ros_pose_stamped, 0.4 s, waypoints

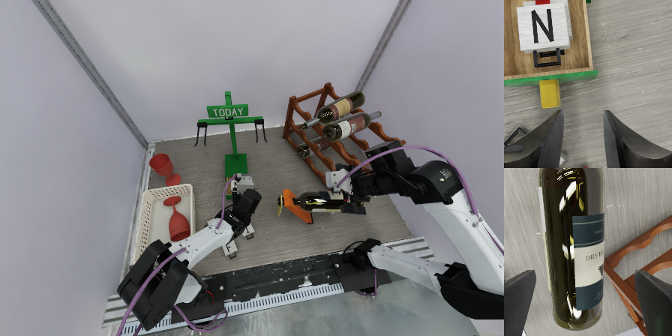R 186 -210 263, 32 47 -82, 95 -18 27, 87. L 296 90 75, 79 -15 -60, -21 -98 -3, 32. Camera -27 107 824, 53 -8 -84, -17 -99 -1
right_pose: {position: {x: 0.1864, y: -0.2103, z: 0.2631}, orientation: {x: -0.712, y: -0.636, z: -0.288, w: 0.071}}
right_gripper: {position: 0.0872}
left_pose: {position: {x: 0.2955, y: 0.0896, z: 0.0748}, orientation: {x: 0.889, y: -0.101, z: 0.446, w: 0.031}}
left_gripper: {position: 0.0325}

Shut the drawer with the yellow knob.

right_pose: {position: {x: 0.1863, y: -0.2101, z: 0.2631}, orientation: {x: -0.712, y: -0.636, z: -0.287, w: 0.071}}
right_gripper: {position: 0.0880}
left_pose: {position: {x: 0.2762, y: 0.1267, z: 0.0566}, orientation: {x: 0.873, y: -0.056, z: 0.485, w: 0.016}}
left_gripper: {position: 0.0319}
